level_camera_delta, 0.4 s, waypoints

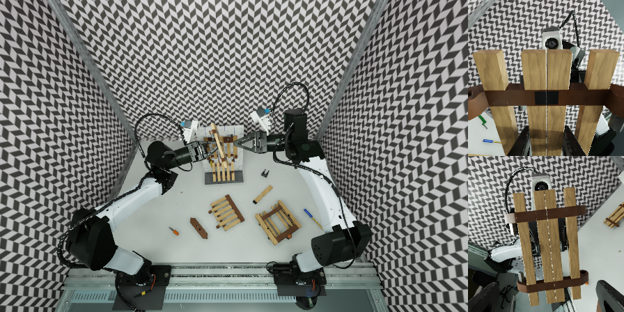R 13 460 428, -99 13 8, 16 77 62, 83. L -59 471 436, 95 -24 19, -5 -74 -68, 25. Camera 887, -1 77 63, 100 1 0

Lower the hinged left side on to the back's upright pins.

R500501501500500500501 L443619531555476547475
